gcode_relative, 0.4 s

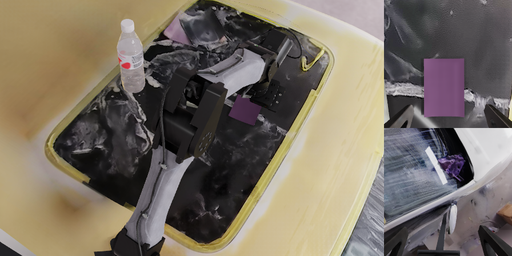R 276 -346 311, 47 2 -88, 3 -100 -1, 92. L 416 630 86, 23 38 -89, 72 -69 -11, 89. Camera 5 -6 886, 22 58 -78, 94 -35 0

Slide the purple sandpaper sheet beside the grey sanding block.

T2 G91 G1 X1.5 Y6.6 Z-12.3 A-0.2 B0.3 C0.1 S90.6
